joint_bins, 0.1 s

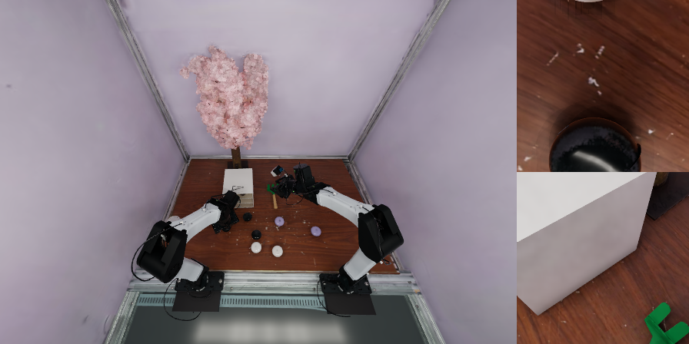R joints 28 97 67 -8 -23 -17, 386 -21 175, 45 69 -57, 83 -55 0, 47. L joints -25 83 47 -46 -9 -55, 236 223 48, 17 9 -98, 51 -86 1, 70. Camera -116 50 876, 64 2 -77, 1 -100 -1

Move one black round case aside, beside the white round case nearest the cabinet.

128 128 128 128 128 128 135 128 129 126 131 128 129 208
